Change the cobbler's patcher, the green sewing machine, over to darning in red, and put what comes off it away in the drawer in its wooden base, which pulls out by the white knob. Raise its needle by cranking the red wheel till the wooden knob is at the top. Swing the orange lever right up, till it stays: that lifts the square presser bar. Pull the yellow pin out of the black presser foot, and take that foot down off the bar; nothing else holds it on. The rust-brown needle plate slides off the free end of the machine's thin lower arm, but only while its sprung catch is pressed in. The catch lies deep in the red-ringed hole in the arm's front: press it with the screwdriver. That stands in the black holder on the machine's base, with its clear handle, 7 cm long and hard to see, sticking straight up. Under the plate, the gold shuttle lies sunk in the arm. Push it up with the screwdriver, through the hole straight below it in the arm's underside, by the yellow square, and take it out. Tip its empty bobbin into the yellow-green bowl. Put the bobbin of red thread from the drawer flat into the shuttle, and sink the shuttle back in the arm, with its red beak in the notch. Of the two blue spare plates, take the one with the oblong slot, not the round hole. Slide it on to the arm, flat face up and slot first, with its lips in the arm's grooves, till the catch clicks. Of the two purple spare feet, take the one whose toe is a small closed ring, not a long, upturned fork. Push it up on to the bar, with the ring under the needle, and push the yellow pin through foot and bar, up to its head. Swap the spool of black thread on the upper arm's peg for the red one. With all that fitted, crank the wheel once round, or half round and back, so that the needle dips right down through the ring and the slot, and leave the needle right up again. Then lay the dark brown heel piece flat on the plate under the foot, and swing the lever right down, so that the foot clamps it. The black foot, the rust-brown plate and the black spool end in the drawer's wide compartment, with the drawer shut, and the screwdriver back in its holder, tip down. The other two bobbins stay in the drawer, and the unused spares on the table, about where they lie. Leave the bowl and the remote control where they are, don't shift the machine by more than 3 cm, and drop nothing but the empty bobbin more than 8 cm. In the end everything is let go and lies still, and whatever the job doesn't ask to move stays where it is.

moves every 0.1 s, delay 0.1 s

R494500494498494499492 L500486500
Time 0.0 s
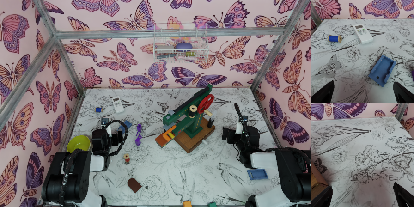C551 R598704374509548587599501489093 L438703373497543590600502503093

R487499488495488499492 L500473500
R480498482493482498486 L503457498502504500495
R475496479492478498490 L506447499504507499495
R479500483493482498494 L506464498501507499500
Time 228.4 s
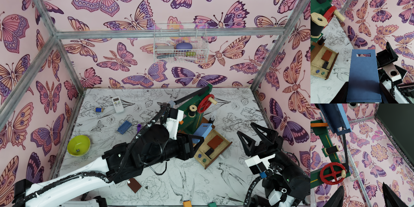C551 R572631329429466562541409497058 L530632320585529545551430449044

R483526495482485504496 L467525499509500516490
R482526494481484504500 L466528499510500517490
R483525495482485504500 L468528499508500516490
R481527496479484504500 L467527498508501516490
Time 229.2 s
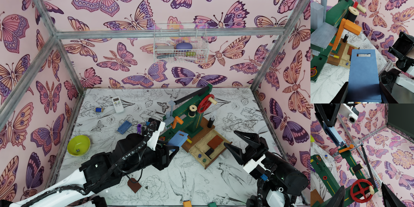C551 R560639324414474544542416533054 L511644320577539551564453439044

R476529496474482504500 L463536500510502518490
R482526496477486502500 L469532499509503516490
R481526496477486502500 L470532500509503516490
R479525495475485501500 L469534501510503517490
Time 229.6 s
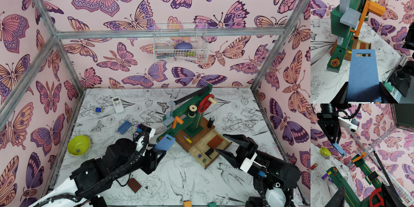C551 R553643323408478532537424554054 L501652321571543555569467436044

R481523495479487501500 L475529500507503514490
R481523495477487500500 L477529499508503514490
R479522494476486500500 L478528500508504513490
R475522492474484499500 L474535503510503515490
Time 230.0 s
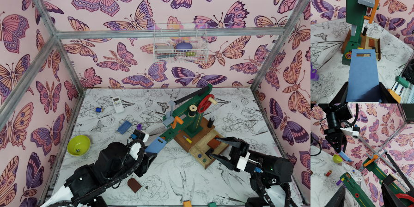C551 R547646320404481522529435570054 L493660322567545559572480433044

R475521493474485499500 L473534504510502514490
R482515496480489499500 L481525502509503512490
R482512495481490498500 L493516504508504508490
R483509495483490498500 L501511506506504506490
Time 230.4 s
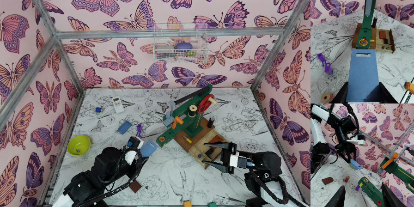C551 R540652318402485511517449585054 L485669324561547563574493434044

R483508493484490498500 L504509507505503504490
R485509495484492498500 L507506508503502503490
R487508495486493498500 L508503507503501502490
R489508496488494497500 L508501507
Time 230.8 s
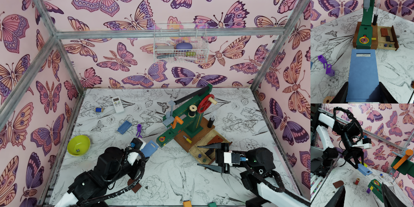C551 R535654316401487502507463593054 L486673326561548563573499431044

R490506496489494497500 L507501506
R493505496492496498500 L505500505
R492506496491496498500 L502501503
R492507496491495498500
